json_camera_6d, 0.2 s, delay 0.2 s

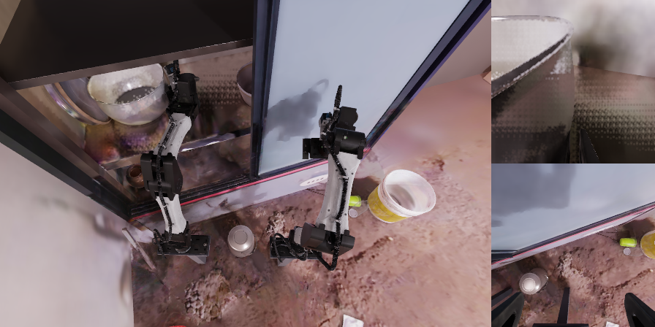R 258 -44 767, 3 3 100, 100 2 -3, 94. L -308 -317 894, -63 -55 55, 78 -52 36, 9. Camera 1393, 0 -52 -85
{"right": {"position": [0.258, -0.044, 0.767], "rotation": [0.026, -0.999, 0.030, 0.999, 0.025, -0.034], "gripper": 0.094}, "left": {"position": [-0.308, -0.317, 0.894], "rotation": [-0.087, -0.655, -0.750, 0.775, -0.517, 0.362], "gripper": 0.009}}

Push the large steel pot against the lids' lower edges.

{"right": {"position": [0.258, -0.044, 0.767], "rotation": [0.027, -0.999, 0.029, 0.999, 0.026, -0.034], "gripper": 0.094}, "left": {"position": [-0.315, -0.317, 0.884], "rotation": [-0.089, -0.633, -0.769, 0.753, -0.549, 0.364], "gripper": 0.009}}
